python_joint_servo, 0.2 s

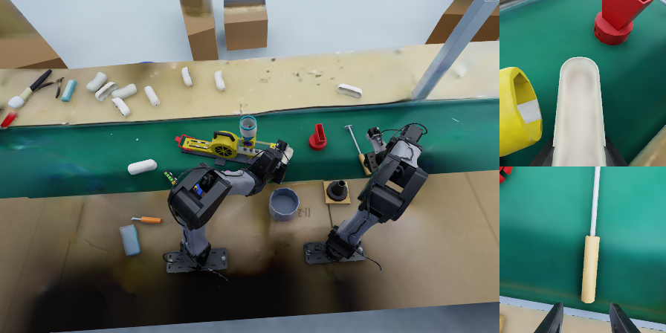R joints -40 95 61 -38 -16 -50, 302 -419 61, 40 3 -91, 19 -98 5, 42. L joints -46 100 46 15 -5 -10, 321 -79 49, 59 -49 -64, -59 -80 7, 35. Camera -193 49 982, 48 -1 -88, -6 -100 -2
right.servo_j([-0.705, 1.662, 1.070, -0.663, -0.279, -0.871])
right.gripper.move(0.042)
left.servo_j([-0.808, 1.753, 0.802, 0.265, -0.083, -0.175])
left.gripper.move(0.035)

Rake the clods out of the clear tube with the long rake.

right.servo_j([-0.728, 1.740, 1.147, -0.749, -0.223, -0.842])
right.gripper.move(0.041)
left.servo_j([-0.809, 1.867, 0.742, 0.517, -0.147, -0.112])
left.gripper.move(0.000)
